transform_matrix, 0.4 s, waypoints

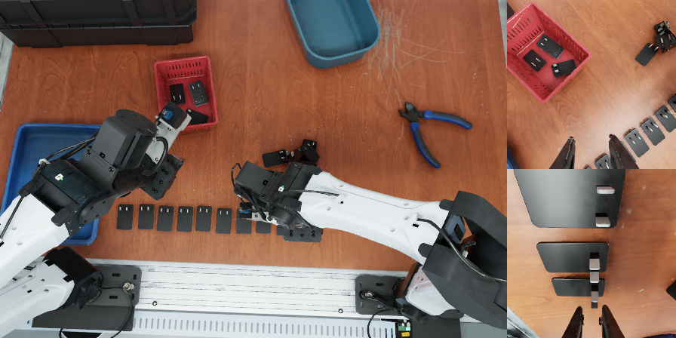R 142 -109 36, 8 -23 -97, 100 0 8, 18. L 221 144 131, 46 -33 -82, -58 -82 0, 30. Camera 8 4 855, 26 -1 -96, 4 -100 2
right matrix: 0.022 0.997 0.079 0.142 0.973 -0.003 -0.232 -0.109 -0.231 0.082 -0.969 0.036; gripper: 0.018
left matrix: 0.671 -0.578 0.464 0.221 -0.474 -0.816 -0.332 0.144 0.571 0.003 -0.821 0.131; gripper: 0.030

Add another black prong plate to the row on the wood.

right matrix: 0.169 0.975 0.144 0.155 0.975 -0.143 -0.172 -0.115 -0.147 0.169 -0.975 0.089; gripper: 0.019
left matrix: 0.671 -0.578 0.464 0.221 -0.474 -0.816 -0.332 0.144 0.570 0.003 -0.821 0.131
